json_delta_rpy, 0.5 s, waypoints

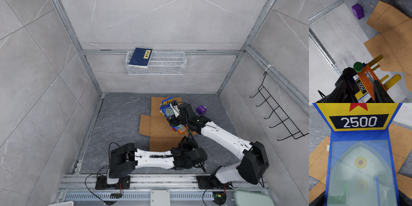R 349 -66 192, 64 35 -68, 48 -88 0, 84. L 210 -140 190, 90 -27 -33, -13 56 -82, 41. Camera -114 64 889, 64 -1 -77, 0 -100 1

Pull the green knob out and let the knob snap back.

{"right": {"position": {"x": 4.6, "y": 3.3, "z": 6.5}, "rotation": {"roll": 1.2, "pitch": -1.3, "yaw": 0.0}, "grip": 0.75}, "left": {"position": {"x": 0.0, "y": 1.5, "z": -1.5}, "rotation": {"roll": -0.5, "pitch": -0.1, "yaw": 0.7}}}
